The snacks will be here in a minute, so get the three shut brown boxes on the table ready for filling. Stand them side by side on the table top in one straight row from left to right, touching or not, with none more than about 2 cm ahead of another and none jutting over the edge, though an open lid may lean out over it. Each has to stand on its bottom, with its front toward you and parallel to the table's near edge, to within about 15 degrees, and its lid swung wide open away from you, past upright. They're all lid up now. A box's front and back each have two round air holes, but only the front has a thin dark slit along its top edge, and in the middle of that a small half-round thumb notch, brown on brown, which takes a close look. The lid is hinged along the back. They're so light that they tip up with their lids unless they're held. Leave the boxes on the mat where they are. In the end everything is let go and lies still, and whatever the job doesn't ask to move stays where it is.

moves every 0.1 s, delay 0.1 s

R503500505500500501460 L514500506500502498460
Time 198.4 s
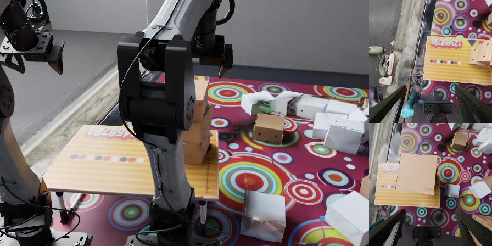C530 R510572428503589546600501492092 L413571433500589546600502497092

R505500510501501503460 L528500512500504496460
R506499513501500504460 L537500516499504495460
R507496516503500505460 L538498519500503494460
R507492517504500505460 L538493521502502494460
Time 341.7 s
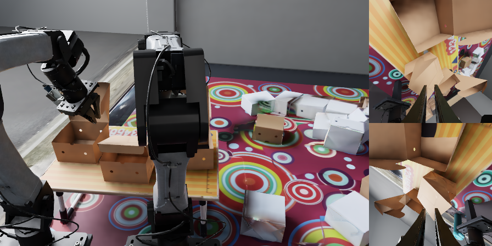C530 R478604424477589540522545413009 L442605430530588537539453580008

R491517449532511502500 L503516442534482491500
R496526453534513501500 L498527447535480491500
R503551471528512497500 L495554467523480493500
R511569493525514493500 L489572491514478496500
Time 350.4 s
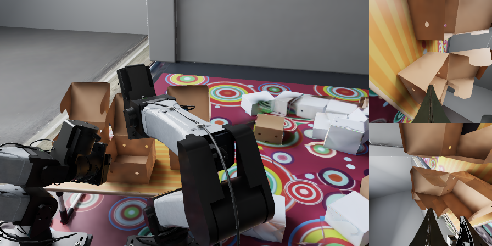C530 R470600428482550585511587452000 L450629420523550584513413548000

R502518480 L503474506
R501520484497501499500 L503467507503499498500
R501519486497501499500 L503462509505499497500
R501517488498502499500 L503458511508498495500
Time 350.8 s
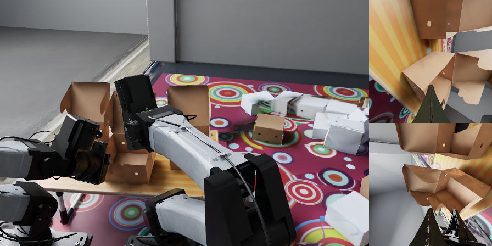C530 R470602420479549585512587452000 L450629419523558579519418554000

R501517490498502499500 L503456513509497494500
R502517491497502499500 L503453514511496493500
R503516492497502499500 L503450516512496493500
R502515492497501499500 L502450516512495493500
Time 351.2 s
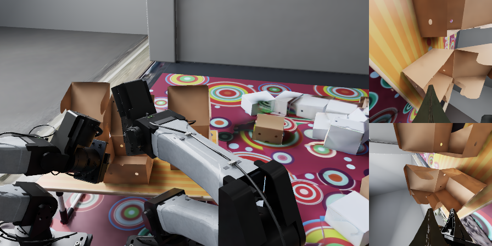C530 R470603417479549585511587453000 L450628418524560576521420557000

R501516491497501498500 L501449516512495493500
R501516492497501498500 L501450516512495493500
R502515494498501498500 L501453516512495493500
R503513496 L501456515512495493500
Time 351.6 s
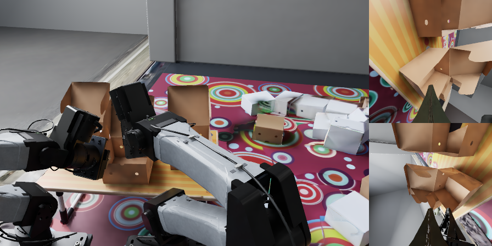C530 R470604416480549585511587452000 L450626418524561576521421557000

R502513497497501499500 L501458515512495494500
R501513497497501499500 L500458515512495494500
R501513497497500498500 L500458515512495494500
R500511497 L499464513511495495500
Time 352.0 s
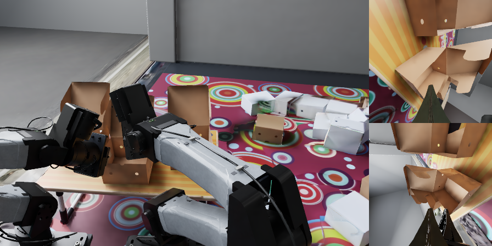C530 R470605415480549585511587452000 L451622419525558577519419555000

R500507498 L498476509507496497500
R500503499 L498487505504497498500
L499493503502498499500
L500496502
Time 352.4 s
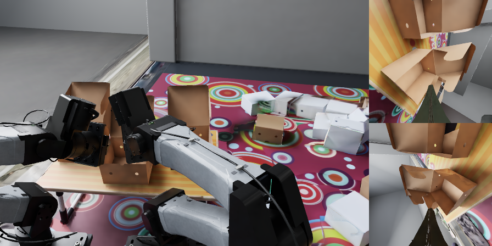C530 R470608415481551584512586451000 L451616421524552582515415550000

L501498501
hold
hold
hold
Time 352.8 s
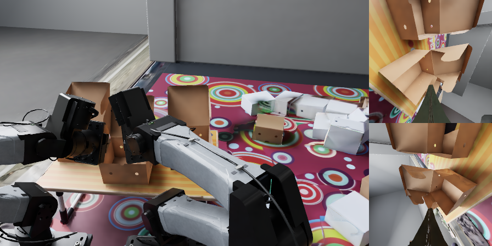C530 R470608415481551584512586450000 L450615422523551583514414549000

hold
R501510491495500497500 L498504485494505501500
R501521482490500494500 L495508470489509504500
R501515486492500496500 L498504474491509502500
R502514487492502496500 L502500473492511500500
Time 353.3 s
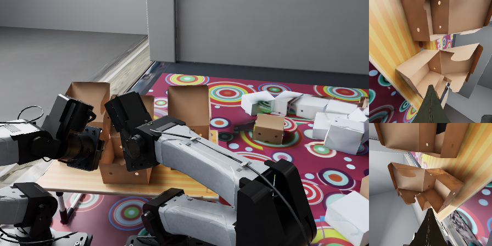C530 R470612411482558580518581445000 L448618417522559578519419556000

R503519483490502494500 L500506465488513503500
R501513488492502496500 L501505472490511502500
R501517499498504501500 L507514488496509499500
R501526505500505503500 L507529496499506499500
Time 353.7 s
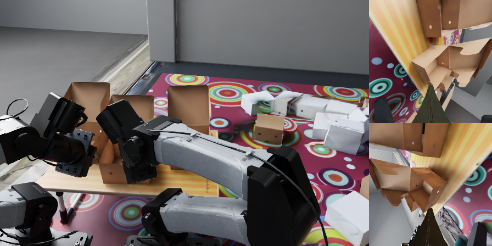C530 R471620405486568572524573436000 L446618408527567569525426562000

R502527504500504502500 L504535496498505501500
R502529503499504502500 L501548494495504503500
R502532505500504504500 L501550497497504502500
R503529504499504502500 L499547495496503503500
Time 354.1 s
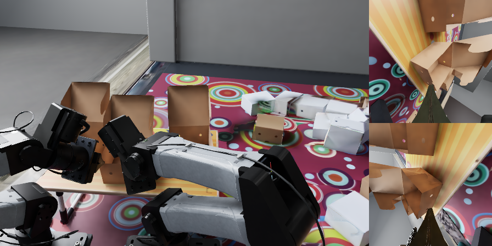C530 R471629406486567573521574436000 L448625410531564570524423559000

R503518505497503501500 L498534497495503504500
R500506510498503503500 L499519503496503503500
R500502513498503504500 L498518505496503504500
R500503513498501503500 L499519505495504504500
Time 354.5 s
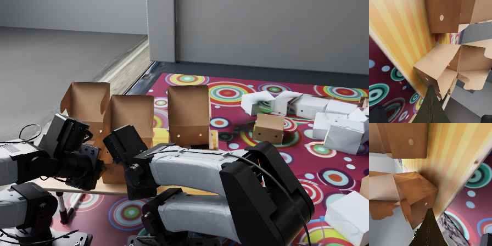C530 R472634409488566574515575435000 L448630412530564571523423560000

R499503516499501502500 L501518509497504503500
R498503519501500501500 L501518512498503502500
R499505520502500500500 L500518513499502502500
R500505521502501499500 L499520512499501502500
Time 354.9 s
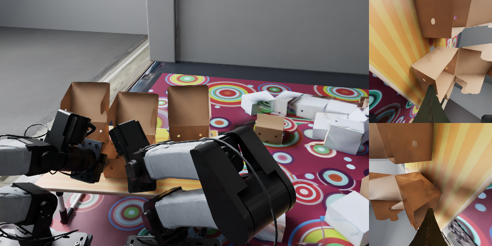C530 R472634414489565575509576436000 L449630418530562573522422558000

R501506520502501498500 L498522511498501502500
R501505521502501498500 L498523510498500502500
R502503520502501499500 L498523509497500502500
R502503518502501499500 L497521506497501502500
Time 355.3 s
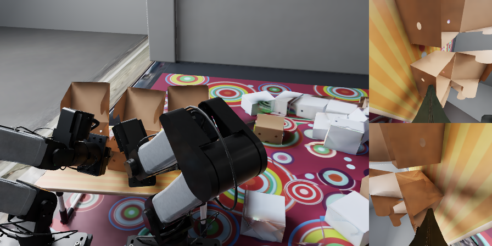C530 R472635422492561579507579439000 L450630428528557577518418554000

R500500516 L497519503497501502500
R499499512 L498513499498502502500
R498496512502500501500 L499513498498502502500
R497493514504500501500 L499510500
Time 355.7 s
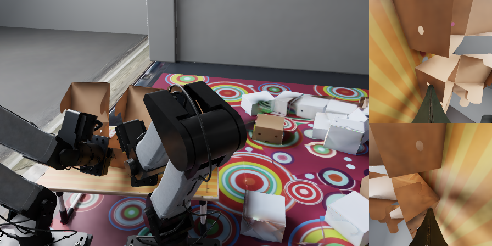C530 R473638425494561579507579439000 L449634432526558577518419555000

R498493515504500501500 L499511501498501501500
R499494515503501501500 L499509501499501501500
R499494515503501501500 L500507503
R498492515504500501500 L500506503
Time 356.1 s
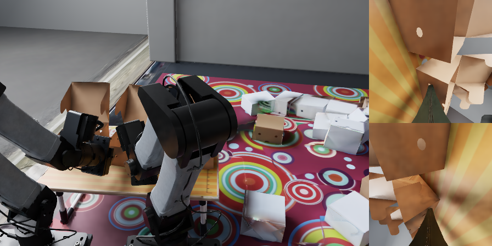C530 R473639427495560580506580440000 L449635434526557578517418555000

R497490514504500501500 L500505500
R497490511503499501500
R497490511
R497490511503499501500
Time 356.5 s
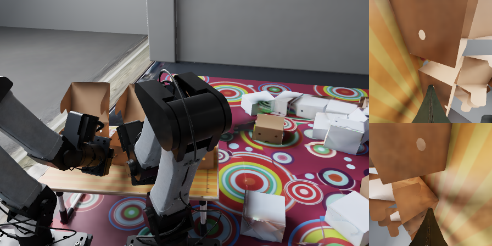C530 R473639428495560580506580441000 L449636434525558577517419556000

R496489511503499501500
R496492508
R497495505
R499499502
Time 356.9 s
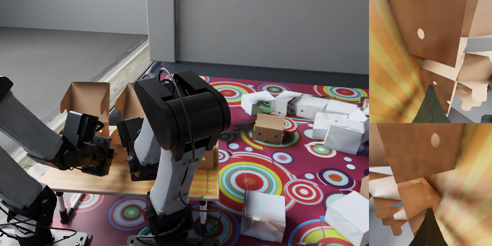C530 R472637431494558581506582442000 L449636434526558577518419555000

hold
hold
hold
R500485488 L499486488
R499471476 L498472476
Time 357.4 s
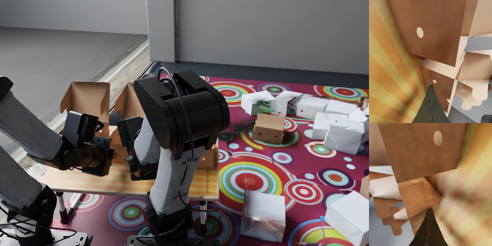C530 R473637430494559581507581441000 L449637433526560576520420557000

R499448481503500501500 L499448483504500499500
R498435493506501502500 L501435495506499499500
R505439501503492491500 L496438503505507510500
R511449502499483480500 L491447504504515521500
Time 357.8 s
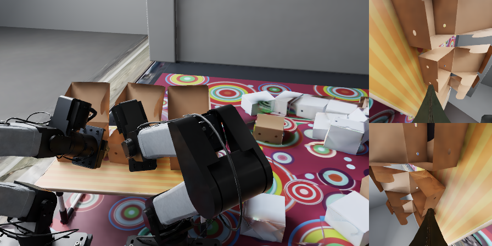C530 R473622424494560579510580440000 L448622427526561574523421557000

R509471501499484482500 L493468504504514519500
R500487500500487488500 L499484503504511512500
R497500496499492494500 L501499499500507506500
R499501496499496497500 L501502499499503503500
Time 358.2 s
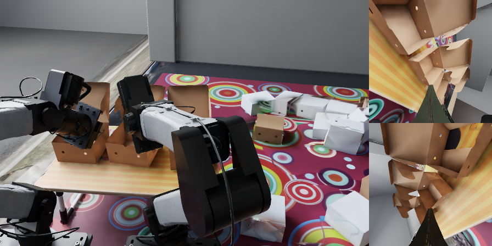C530 R475612426493561579528577443000 L446611428525562575540423550000

R499500497
R500501498
hold
hold
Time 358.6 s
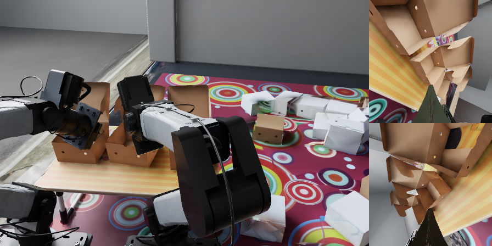C530 R475612425492562578531576443000 L446611428526562574542424549000

hold
R506488500498491489540 L494489500499508511540
R512477500495482479540 L488477501499516522540
R515465504496474471540 L486465505502523529540
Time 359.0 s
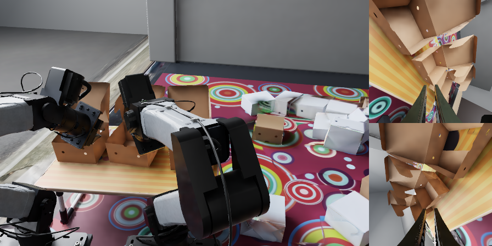C530 R477611424493565575537572441028 L444610427524567571548429551028

R512463505496468468540 L487462506504527532540
R511468504494465465540 L486465504503530534540
R511469504494464464524 L485466504503530535523
R512468505495463464509 L485466505503531536508
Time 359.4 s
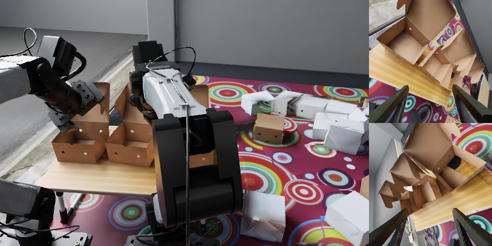C530 R483598424496572569571551451086 L439598427518575564579450536086

R514467505495464464500 L484467505502530537500
R515468505494464464500 L481466505503529537500
R516467506494464464500 L478466506503528538500
R510479506496474475500 L483478505503520528500
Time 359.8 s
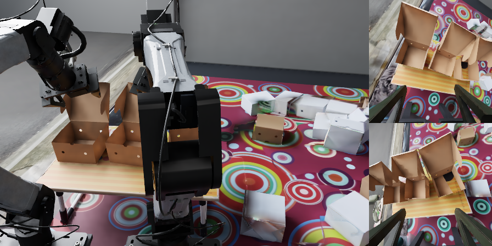C530 R488588424499578563594522474091 L436588428512580559597477512091

R504492505499484485500 L488490505502512517500
R502501502499492493500 L492500501501505509500
R502502501499496496500 L494502501500501505500
R501502501 L495501500500499503500
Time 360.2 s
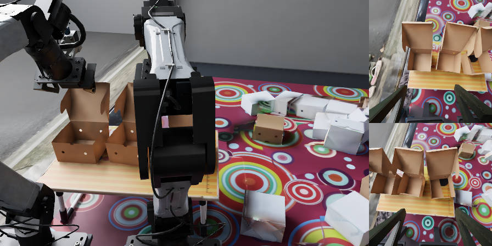C530 R490583426502580561600501495091 L433583429505580560600498493091

R501502501 L496501500
R501502501 L497501500
R501502501 L498501500
R501502501
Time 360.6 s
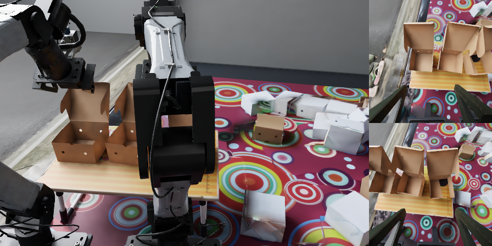C530 R490583426502580560600500497091 L432583429503580560600500494091

hold
hold
hold
hold
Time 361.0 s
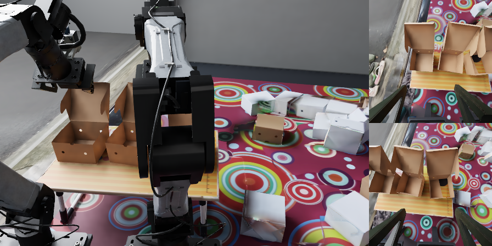C530 R490583426502580560600500497091 L432582430503580560600501494091

hold
hold
hold
hold
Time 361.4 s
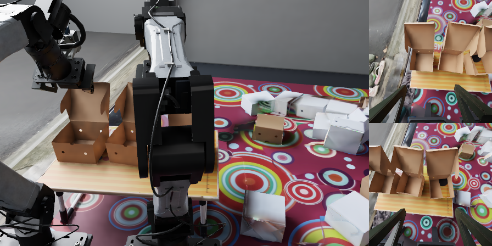C530 R490583426502580560600500497091 L432583429503580560600501494091

hold
hold
hold
hold
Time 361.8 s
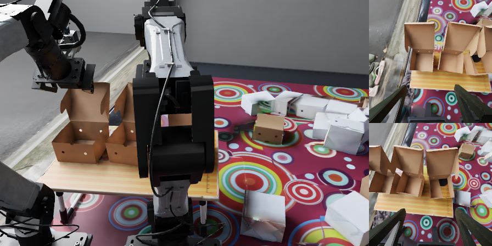C530 R490583426502580560600500497091 L432583429503580560600501494091

done
